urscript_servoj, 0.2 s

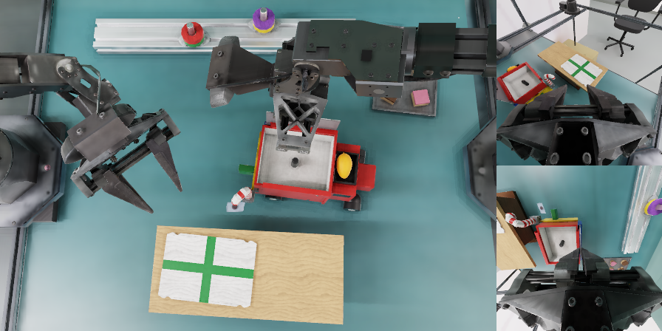R joints -8 14 0 1 76 -2, 60 -52 149, 0 1 -100, 99 -13 0, 2. L joints 19 -14 50 -74 58 118, -67 139 176, -69 -53 -50, -61 79 0, 45. Camera -167 -9 796, 23 4 -97, 1 -100 -4
servoj([-0.1466, 0.2358, 0.0064, 0.0165, 1.3237, -0.0284]) # right
rq_move(248) # right
servoj([0.3249, -0.2407, 0.8763, -1.2936, 1.0126, 2.0545]) # left
rq_move(99) # left

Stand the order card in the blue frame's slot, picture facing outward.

servoj([-0.1462, 0.2433, 0.0151, 0.0170, 1.3031, -0.0270]) # right
rq_move(255) # right
rq_move(97) # left
